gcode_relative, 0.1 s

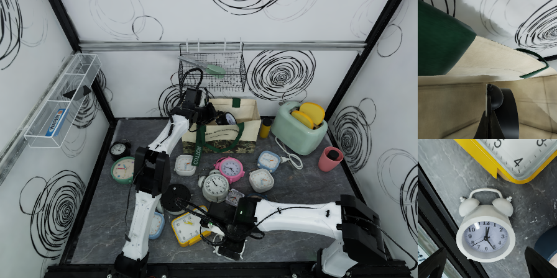R 99 -9 77, 2 8 -100, 93 -36 -1, 93. L 598 32 180, 56 -60 -56, -7 -71 70, 4. Camera -126 74 886, 64 -1 -77, -1 -100 0

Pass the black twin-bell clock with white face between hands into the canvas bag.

T1 G91 G1 X0.0 Y0.0 Z0.0 A0.0 B0.0 C0.0 S93.6
T2 G91 G1 X-0.2 Y2.2 Z-3.4 A2.9 B-0.7 C-1.3 S0.0
